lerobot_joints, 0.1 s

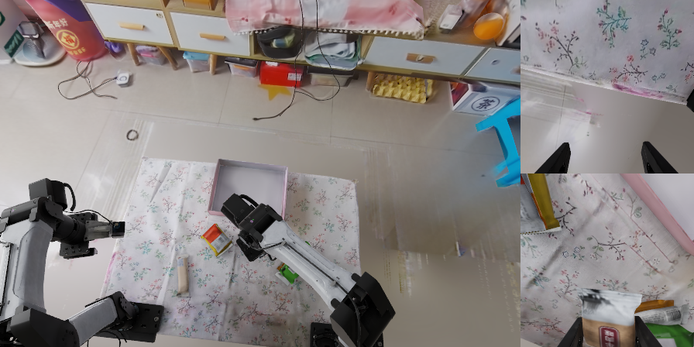R joints 51 106 86 -70 1 9, 218 -42 103, 1 -1 -100, 67 -74 1, 43. L joints 29 76 59 -74 0 105, 180 410 124, -1 0 -100, -97 -24 0, 62. Camera 70 -48 920, 41 3 -91, 10 -99 2
{"right_j1.pos": 51.2, "right_j2.pos": 106.5, "right_j3.pos": 86.1, "right_j4.pos": -69.6, "right_j5.pos": 0.6, "right_j6.pos": 9.0, "right_grip.pos": 45, "left_j1.pos": 28.9, "left_j2.pos": 75.8, "left_j3.pos": 59.3, "left_j4.pos": -73.8, "left_j5.pos": -0.2, "left_j6.pos": 104.5, "left_grip.pos": 66}

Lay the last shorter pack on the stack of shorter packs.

{"right_j1.pos": 53.9, "right_j2.pos": 113.6, "right_j3.pos": 95.4, "right_j4.pos": -72.1, "right_j5.pos": 0.6, "right_j6.pos": 11.5, "right_grip.pos": 44, "left_j1.pos": 28.9, "left_j2.pos": 75.8, "left_j3.pos": 59.3, "left_j4.pos": -73.8, "left_j5.pos": -0.2, "left_j6.pos": 104.5, "left_grip.pos": 67}
